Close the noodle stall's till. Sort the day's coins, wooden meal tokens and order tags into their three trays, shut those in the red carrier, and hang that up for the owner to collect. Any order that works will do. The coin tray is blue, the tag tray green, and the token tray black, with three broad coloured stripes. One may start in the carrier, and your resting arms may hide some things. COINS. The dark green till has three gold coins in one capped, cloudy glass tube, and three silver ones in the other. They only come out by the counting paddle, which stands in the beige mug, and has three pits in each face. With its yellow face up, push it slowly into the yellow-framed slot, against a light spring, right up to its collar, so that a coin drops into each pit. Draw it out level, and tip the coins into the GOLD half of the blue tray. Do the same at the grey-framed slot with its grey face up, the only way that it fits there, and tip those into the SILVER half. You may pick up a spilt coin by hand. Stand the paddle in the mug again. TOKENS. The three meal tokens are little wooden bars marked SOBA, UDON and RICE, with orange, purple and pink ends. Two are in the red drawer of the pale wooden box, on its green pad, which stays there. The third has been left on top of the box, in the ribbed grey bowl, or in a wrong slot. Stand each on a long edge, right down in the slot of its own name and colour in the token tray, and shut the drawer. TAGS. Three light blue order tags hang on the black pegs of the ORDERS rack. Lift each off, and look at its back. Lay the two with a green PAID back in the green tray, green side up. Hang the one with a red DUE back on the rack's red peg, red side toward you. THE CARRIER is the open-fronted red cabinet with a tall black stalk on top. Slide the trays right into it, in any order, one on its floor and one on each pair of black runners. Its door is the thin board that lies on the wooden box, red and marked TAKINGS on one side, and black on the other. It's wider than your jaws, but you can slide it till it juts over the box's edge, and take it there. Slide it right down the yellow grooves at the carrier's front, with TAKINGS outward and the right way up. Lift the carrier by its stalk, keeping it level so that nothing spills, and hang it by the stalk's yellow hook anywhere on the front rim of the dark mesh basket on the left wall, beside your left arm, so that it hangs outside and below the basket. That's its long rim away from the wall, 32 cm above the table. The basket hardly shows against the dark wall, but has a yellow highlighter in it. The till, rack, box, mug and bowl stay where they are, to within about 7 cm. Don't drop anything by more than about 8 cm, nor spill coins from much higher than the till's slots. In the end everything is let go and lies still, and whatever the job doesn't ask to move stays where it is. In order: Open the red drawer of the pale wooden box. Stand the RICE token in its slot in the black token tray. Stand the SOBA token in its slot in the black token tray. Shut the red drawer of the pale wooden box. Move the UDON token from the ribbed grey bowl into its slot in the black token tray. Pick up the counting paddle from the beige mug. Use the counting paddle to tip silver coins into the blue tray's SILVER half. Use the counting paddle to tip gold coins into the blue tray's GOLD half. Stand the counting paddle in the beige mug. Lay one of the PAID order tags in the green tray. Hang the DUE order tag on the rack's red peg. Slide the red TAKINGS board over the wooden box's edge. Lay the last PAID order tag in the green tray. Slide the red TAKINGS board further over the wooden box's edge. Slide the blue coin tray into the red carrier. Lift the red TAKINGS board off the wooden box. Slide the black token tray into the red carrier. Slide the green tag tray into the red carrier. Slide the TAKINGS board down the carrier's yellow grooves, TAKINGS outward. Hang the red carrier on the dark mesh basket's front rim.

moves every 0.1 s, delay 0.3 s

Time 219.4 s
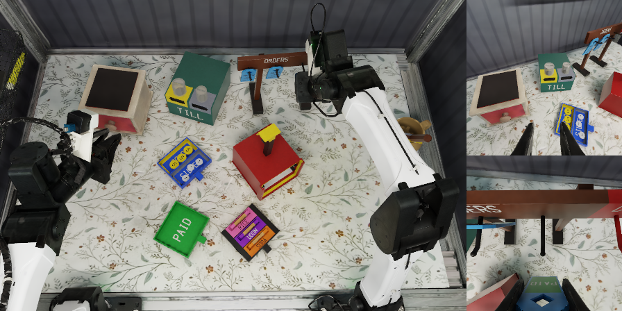C567 R547684376494583556599500510036 L439669335537537585592499461023

R500502502
R500502502
R500503501
R500503501
R500504501
R500504501
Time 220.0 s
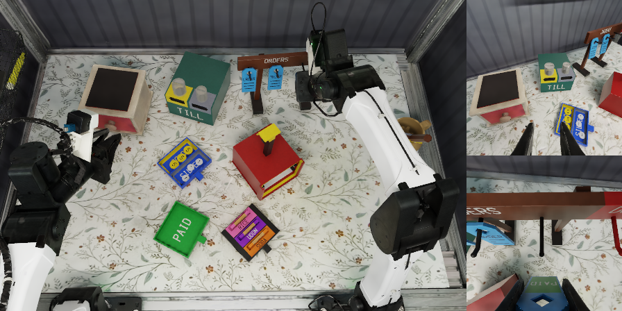C567 R548683377495582557600499510036 L439669335537537585592499461023

R500503501
R500503501
R500502501
hold
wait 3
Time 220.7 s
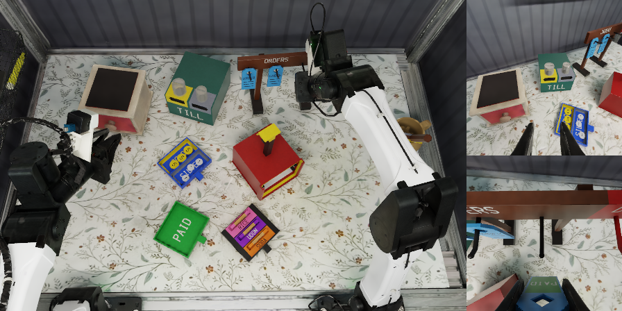C567 R548684377495583556600499510036 L439669335537537585592499461023

hold
hold
hold
hold
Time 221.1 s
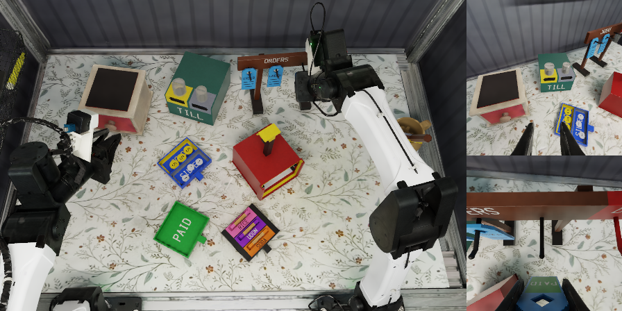C567 R548684377495583556600499510036 L439669335537537585592499461023

hold
hold
hold
hold
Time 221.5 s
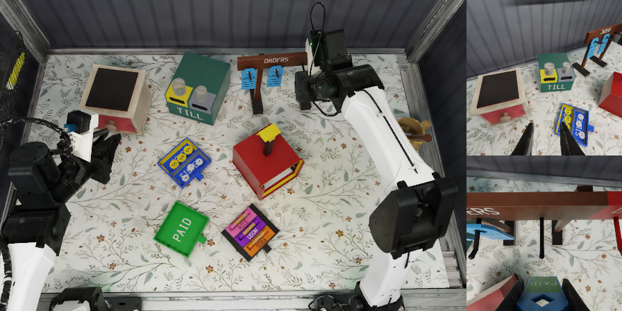C567 R548684377495583556600499510036 L439669335537537585592499461023

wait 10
R494499497500498500500
R488498494
R475492490501495501500
R465486487502493501500
R463482486503493501500
R463483485502494501500
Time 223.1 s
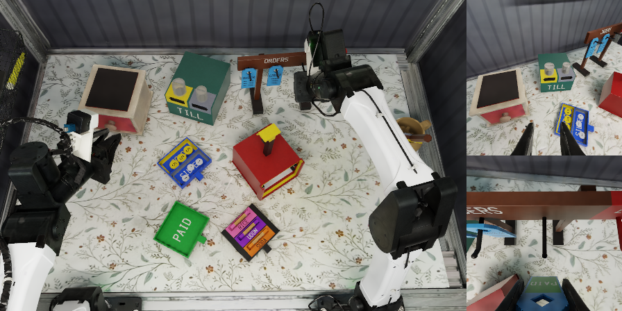C567 R546684376494583556599499511036 L439669335537537585592499461023

R463488484501495500500
R463492482500495499500
R474497486499497499500
R474498486499497499500
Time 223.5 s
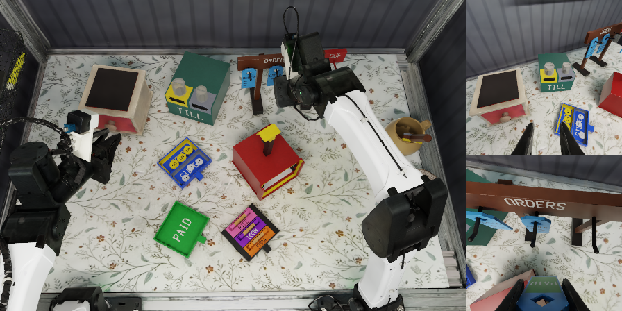C567 R533682373488582556598499521036 L439669335537537585592499461023

R473498486499497499500
R467496484499496499500
R472497486499496500500
R472498482500495500500
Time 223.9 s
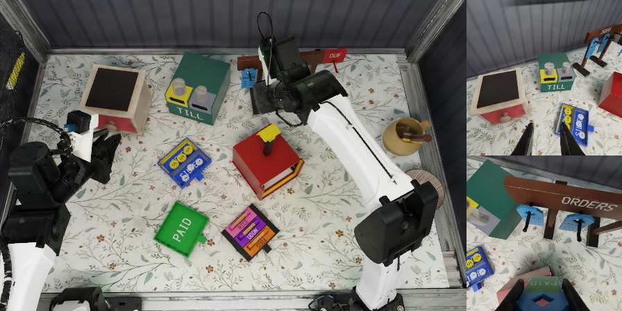C567 R522679368485582556596499528036 L439669335537537585592499461023

R474499479501495501500
R470498476502494501500
R476498480502495502500
R476498477503493503500
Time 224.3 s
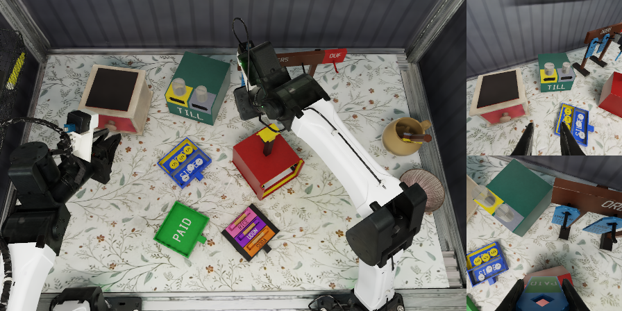C567 R511677364481581555594499535036 L439669335537537585592499461023

R478498476504492505500
R475499471505489506500
R476492475506490507500
R476494473508488508500
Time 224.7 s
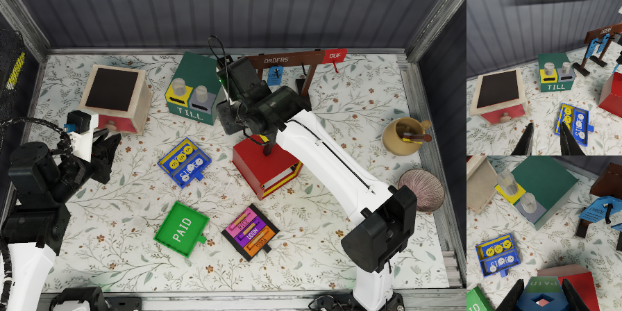C567 R502681356477582552590498543036 L439669335537537585592499461023

R478498472509488509500
R480505467509486509500
R482498477508489509500
R480497478509489510500
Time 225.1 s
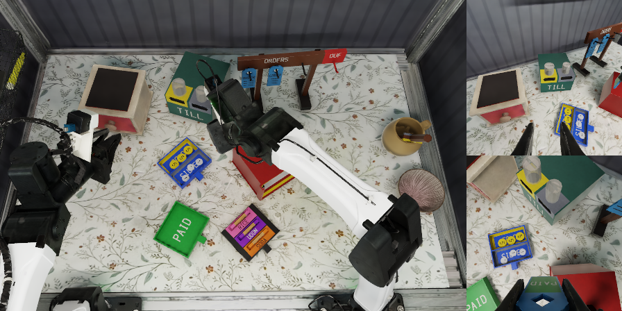C567 R496685347470581550586499551036 L439669335537537585592499461023

R481498477510488511500
R482505469510486511500
R483500475509488509500
R481498477509488510500
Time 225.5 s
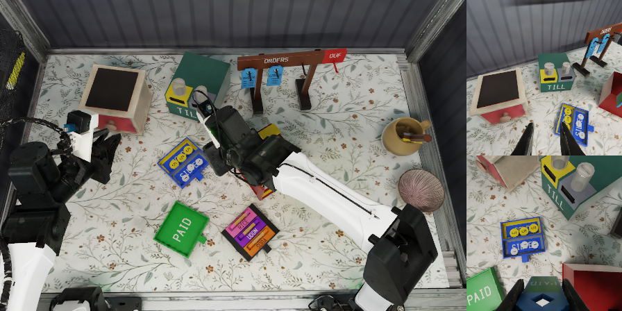C567 R492691338462578550580500560036 L439669335537537585592499461023

R481498476510488512500
R482505468510486512500
R484500474508489510500
R481498476509489511500
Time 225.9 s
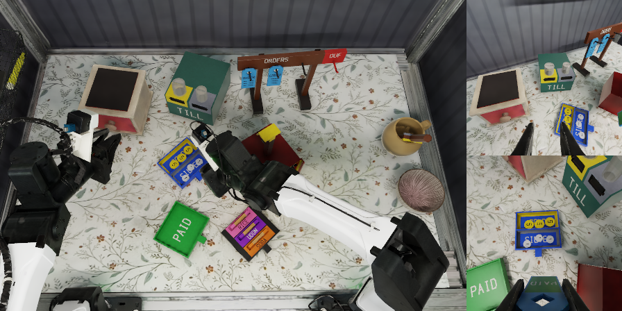C567 R488698329454574548572501569036 L439669335537537585592499461023

R480497475509488512500
R482504468509486512500
R485501474508488510500
R486498479507490510500
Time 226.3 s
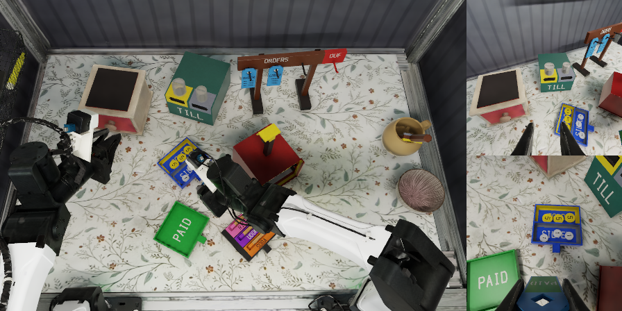C567 R484704320445570546564500577036 L439669335537537585592499461023

R486495484507492510500
R488499483506493509500
R491503483505493507500
R493503486504494506500
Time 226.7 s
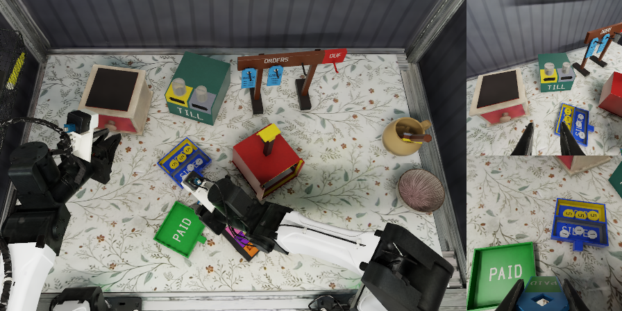C567 R481709312438566542556500583036 L439669335537537585592499461023

R494504488503495505500
R495505489502495504500
R496505491502496503500
R497504490502496503500
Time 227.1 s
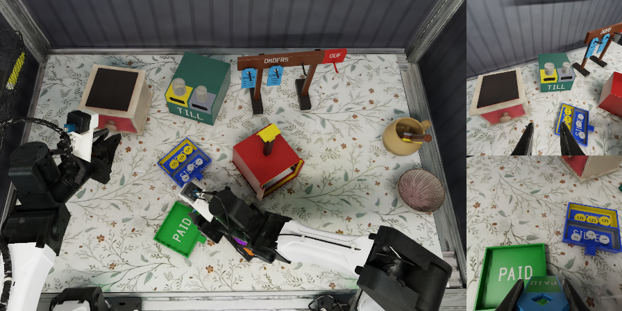C567 R479710308433562541552499585036 L439669335537537585592499461023

R497504489502496503500
R498505488502496503500
R499505489501497503500
R500504492501497502500
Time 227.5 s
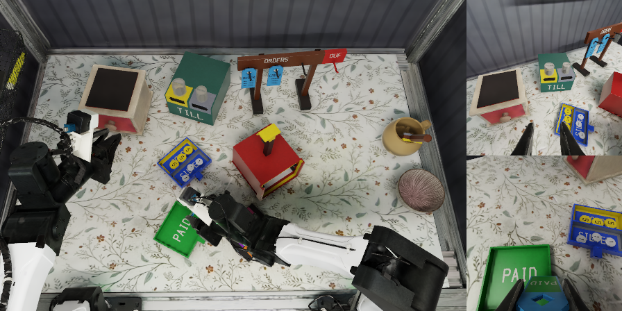C567 R477711306431560540550499587036 L439669335537537585592499461023

R500502494501498502500
R500502495
R500502495
R501503495
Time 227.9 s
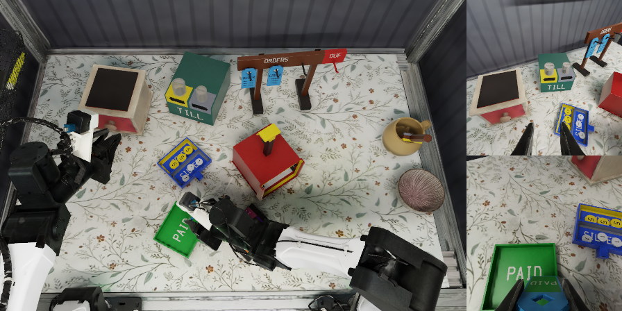C567 R477712304429559540548499588036 L439669335537537585592499461023

R501503495
R501503496
R500500498
R499499499
